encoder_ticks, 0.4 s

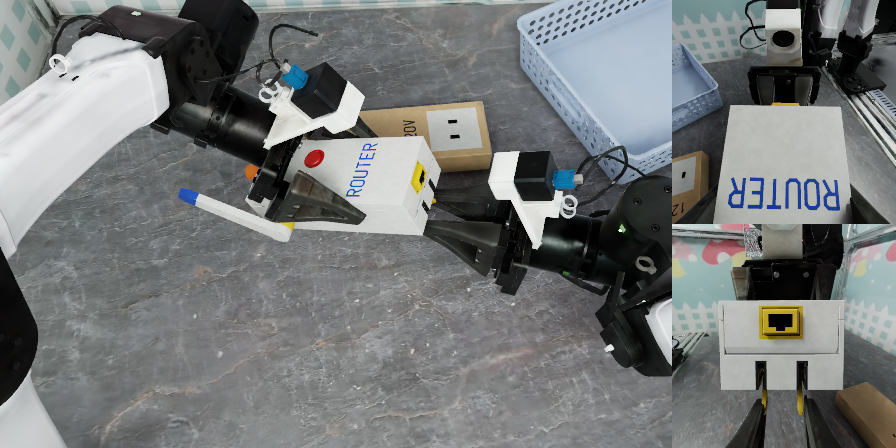R joints 25 103 29 78 -52 3, 294 -26 176, 24 97 3, 97 -24 0, 27. L joints -18 108 89 -63 64 82, 312 47 213, -21 -88 -43, -97 23 -1, 72. Camera -1 5 713, 47 11 -88, 6 -99 -9
2329,3224,2382,2931,1454,2081,27,1840,3280,3059,1337,2779,2982,72

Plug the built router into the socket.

2355,3280,2378,3027,1488,2114,24,1840,3280,3059,1335,2779,2982,32
